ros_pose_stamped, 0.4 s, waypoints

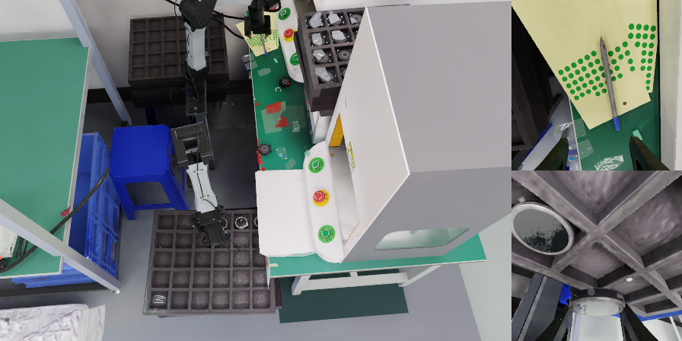R 8 -353 -50, -23 29 -93, -76 -65 -2, 45. L 268 365 83, 8 17 -98, 99 -8 7, 58. Camera 152 -873 1353, 4 44 -90, 100 -8 0
right_pose: {position: {x: 0.0076, y: -0.3531, z: -0.0503}, orientation: {x: -0.894, y: 0.407, z: 0.170, w: 0.086}}
right_gripper: {position: 0.0453}
left_pose: {position: {x: 0.2683, y: 0.3645, z: 0.0832}, orientation: {x: -0.730, y: -0.677, z: -0.088, w: 0.036}}
left_gripper: {position: 0.0578}

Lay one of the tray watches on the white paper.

right_pose: {position: {x: 0.0587, y: -0.3489, z: 0.0439}, orientation: {x: -0.876, y: 0.448, z: 0.159, w: 0.082}}
right_gripper: {position: 0.0390}
left_pose: {position: {x: 0.2615, y: 0.2942, z: 0.0787}, orientation: {x: -0.760, y: -0.627, z: -0.151, w: 0.087}}
left_gripper: {position: 0.0659}
